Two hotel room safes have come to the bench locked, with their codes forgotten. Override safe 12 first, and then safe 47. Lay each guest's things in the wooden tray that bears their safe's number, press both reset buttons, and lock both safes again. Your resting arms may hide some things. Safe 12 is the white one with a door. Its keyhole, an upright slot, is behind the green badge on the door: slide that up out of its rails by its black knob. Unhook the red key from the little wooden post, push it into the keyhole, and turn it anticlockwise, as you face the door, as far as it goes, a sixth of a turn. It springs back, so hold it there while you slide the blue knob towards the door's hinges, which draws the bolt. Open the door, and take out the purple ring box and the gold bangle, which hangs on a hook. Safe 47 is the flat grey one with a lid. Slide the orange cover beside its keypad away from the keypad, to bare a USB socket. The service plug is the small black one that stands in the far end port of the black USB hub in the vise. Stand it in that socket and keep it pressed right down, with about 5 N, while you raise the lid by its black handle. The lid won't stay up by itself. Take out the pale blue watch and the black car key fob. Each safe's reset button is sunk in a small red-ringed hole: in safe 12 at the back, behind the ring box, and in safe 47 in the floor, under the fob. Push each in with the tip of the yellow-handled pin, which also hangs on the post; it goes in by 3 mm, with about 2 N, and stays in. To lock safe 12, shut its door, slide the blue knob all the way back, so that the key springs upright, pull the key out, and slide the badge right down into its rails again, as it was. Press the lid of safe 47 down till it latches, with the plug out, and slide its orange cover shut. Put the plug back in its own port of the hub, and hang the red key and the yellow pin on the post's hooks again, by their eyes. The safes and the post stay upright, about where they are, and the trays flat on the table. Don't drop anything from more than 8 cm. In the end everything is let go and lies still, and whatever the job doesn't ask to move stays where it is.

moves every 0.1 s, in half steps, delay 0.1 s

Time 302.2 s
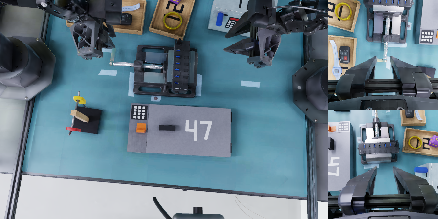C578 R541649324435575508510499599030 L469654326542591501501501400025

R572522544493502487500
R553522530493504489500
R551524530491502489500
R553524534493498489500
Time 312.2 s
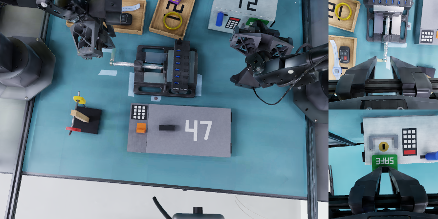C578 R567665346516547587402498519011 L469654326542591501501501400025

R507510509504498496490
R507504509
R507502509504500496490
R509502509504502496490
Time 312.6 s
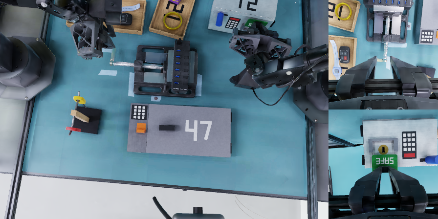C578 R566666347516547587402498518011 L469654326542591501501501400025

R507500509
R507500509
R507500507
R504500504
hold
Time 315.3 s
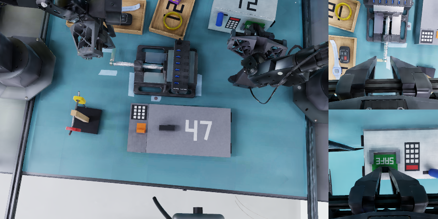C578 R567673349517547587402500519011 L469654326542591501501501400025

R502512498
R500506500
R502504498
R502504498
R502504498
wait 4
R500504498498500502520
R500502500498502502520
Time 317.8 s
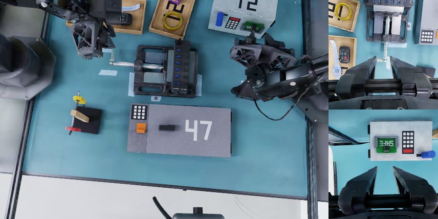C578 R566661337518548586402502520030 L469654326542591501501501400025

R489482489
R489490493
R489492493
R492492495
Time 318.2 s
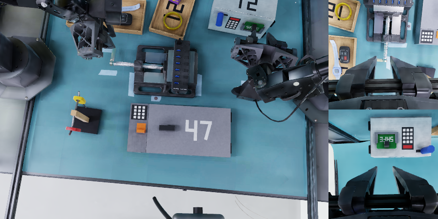C578 R566659336519548586402502521030 L469654326542591501501501400025

R491494493
R492496495
R494498497
hold
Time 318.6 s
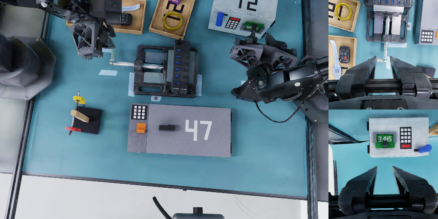C578 R565658335517549586402500520030 L469654326542591501501501400025

hold
hold
hold
hold
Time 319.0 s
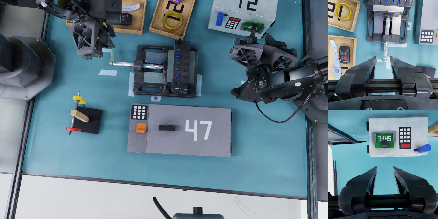C578 R565658335517549586402500520030 L469654326542591501501501400025

hold
hold
hold
hold
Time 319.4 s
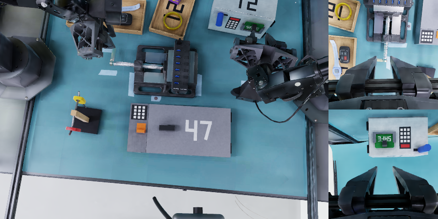C578 R565658335517549586402500520030 L469654326542591501501501400025

hold
hold
hold
hold
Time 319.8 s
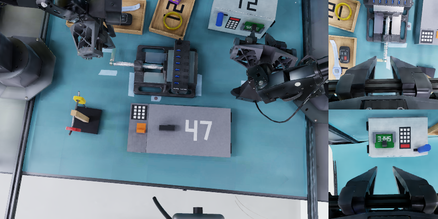C578 R565658335517549586402500519030 L469654326542591501501501400025

done
